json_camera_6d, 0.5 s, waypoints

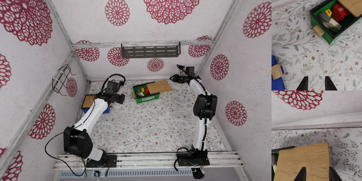R 330 -106 1019, -49 -11 86, 85 14 50, 35. L -102 53 845, 30 5 95, 91 28 -30, 28. Camera 888, -3 -63 -77
{"right": {"position": [0.330, -0.106, 1.019], "rotation": [0.178, -0.984, -0.029, 0.852, 0.139, 0.504], "gripper": 0.035}, "left": {"position": [-0.102, 0.053, 0.845], "rotation": [0.284, -0.958, -0.039, 0.910, 0.282, -0.305], "gripper": 0.028}}

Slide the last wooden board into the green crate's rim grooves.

{"right": {"position": [0.328, -0.085, 1.041], "rotation": [0.121, -0.991, 0.063, 0.853, 0.137, 0.503], "gripper": 0.035}, "left": {"position": [-0.108, 0.056, 0.844], "rotation": [0.281, -0.959, -0.033, 0.917, 0.278, -0.286], "gripper": 0.027}}
